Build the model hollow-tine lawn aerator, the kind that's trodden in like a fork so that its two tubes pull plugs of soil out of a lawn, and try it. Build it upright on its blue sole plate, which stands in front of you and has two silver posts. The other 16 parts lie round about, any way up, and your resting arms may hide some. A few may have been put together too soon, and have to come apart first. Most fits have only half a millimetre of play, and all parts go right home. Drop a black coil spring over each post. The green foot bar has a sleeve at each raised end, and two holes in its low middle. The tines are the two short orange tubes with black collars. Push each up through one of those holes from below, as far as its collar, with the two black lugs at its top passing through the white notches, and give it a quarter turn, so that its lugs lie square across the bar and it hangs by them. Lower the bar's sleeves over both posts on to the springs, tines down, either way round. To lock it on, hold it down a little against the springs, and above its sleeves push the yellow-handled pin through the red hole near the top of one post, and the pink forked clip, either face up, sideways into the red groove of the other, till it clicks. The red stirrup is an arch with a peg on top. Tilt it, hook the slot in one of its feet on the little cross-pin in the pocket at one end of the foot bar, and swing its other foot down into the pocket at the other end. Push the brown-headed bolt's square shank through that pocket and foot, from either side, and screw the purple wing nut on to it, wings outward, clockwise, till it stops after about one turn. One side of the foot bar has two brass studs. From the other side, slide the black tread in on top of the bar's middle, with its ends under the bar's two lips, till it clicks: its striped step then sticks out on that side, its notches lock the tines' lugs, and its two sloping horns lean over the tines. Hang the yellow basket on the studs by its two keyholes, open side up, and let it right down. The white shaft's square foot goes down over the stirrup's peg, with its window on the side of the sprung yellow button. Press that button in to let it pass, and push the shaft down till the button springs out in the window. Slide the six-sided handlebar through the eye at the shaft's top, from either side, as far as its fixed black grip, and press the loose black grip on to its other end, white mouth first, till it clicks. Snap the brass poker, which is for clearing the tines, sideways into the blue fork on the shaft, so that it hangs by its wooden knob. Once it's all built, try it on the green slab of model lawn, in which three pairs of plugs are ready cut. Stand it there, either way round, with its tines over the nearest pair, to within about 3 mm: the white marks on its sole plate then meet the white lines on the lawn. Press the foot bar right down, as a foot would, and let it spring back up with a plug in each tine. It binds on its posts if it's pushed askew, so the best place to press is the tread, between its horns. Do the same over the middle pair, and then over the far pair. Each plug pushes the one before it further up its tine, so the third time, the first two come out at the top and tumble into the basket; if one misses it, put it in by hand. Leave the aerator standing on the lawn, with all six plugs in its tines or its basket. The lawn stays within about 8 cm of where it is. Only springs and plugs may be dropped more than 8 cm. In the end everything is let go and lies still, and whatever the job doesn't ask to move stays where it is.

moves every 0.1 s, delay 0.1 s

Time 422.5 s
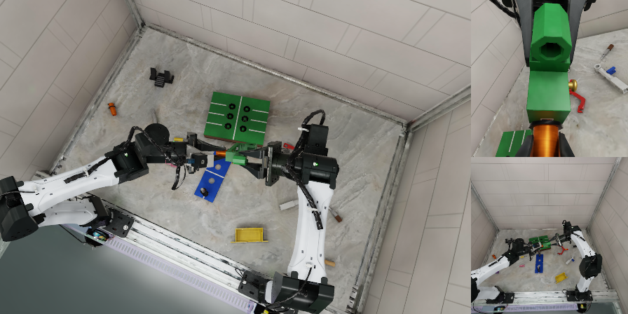C575 R507679297412540526503450587027 L497688303596527509494548412019

R497498498 L497485505535492491490
R497498498 L496485504534493491490
R497498499 L496485503532493491490
R497498499 L496484502531493491490
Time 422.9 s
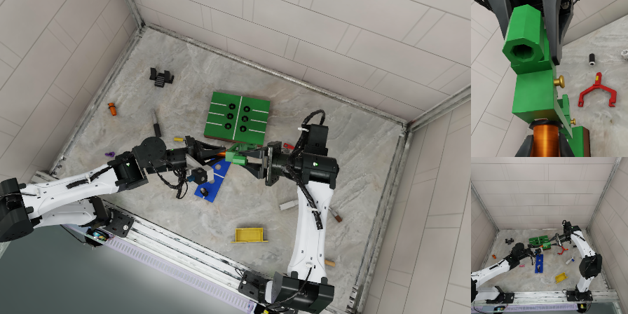C575 R507679297412540526503450587027 L497688303596519520501572430019

R497498499 L496485502530493491490
R498498499 L496484501529494492490
R498498499 L496484501528494492490
R499499499 L497485501527495492490
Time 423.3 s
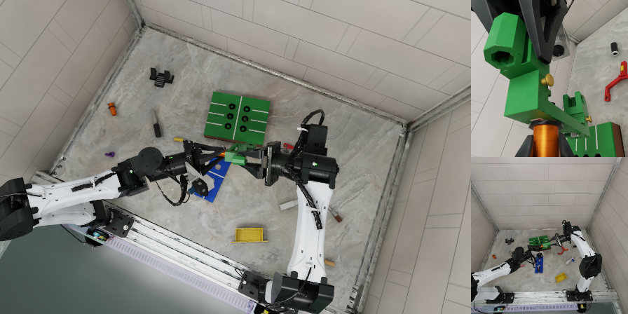C575 R506679297412539526503450587027 L496688303596509528506587451019

L497486500526495492490
L497487500525495492490
L497487499524495492490
L497487499524495492490
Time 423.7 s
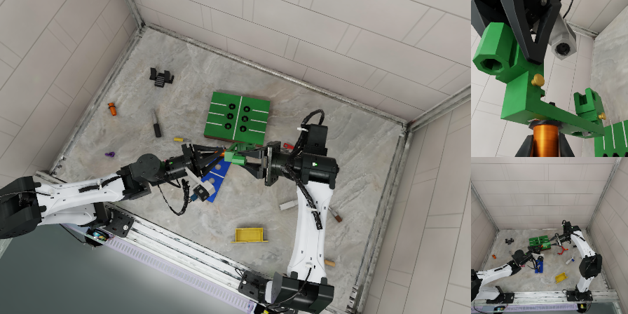C575 R506679297411538526503450586027 L496687303595499532511595470019

L497487498523496493490
L496487498523496493490
L496489497522496493490
L497490497521496494490
